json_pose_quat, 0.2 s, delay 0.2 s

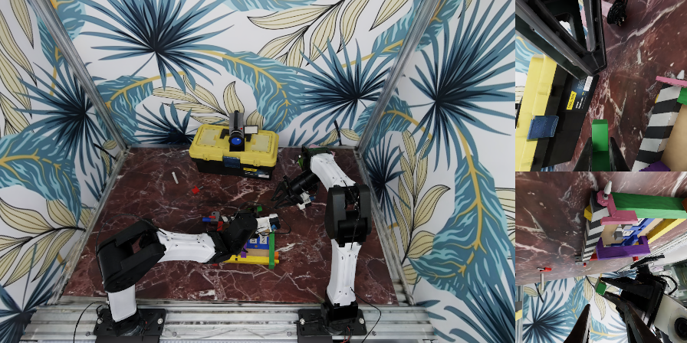R 350 -139 137, -25 72 -65, -97 -19 16, 29. L 329 -68 111, 84 -35 -41, -50 -26 -82, 14. Camera -109 -63 898, 62 -1 -79, 0 -100 2
{"right": {"position": [0.350, -0.139, 0.137], "rotation": [0.204, -0.681, 0.601, 0.365], "gripper": 0.029}, "left": {"position": [0.329, -0.068, 0.111], "rotation": [0.195, -0.610, 0.577, -0.508], "gripper": 0.014}}

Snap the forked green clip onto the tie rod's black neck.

{"right": {"position": [0.348, -0.120, 0.127], "rotation": [0.143, -0.564, 0.668, 0.463]}, "left": {"position": [0.329, -0.066, 0.110], "rotation": [0.194, -0.610, 0.578, -0.506], "gripper": 0.000}}
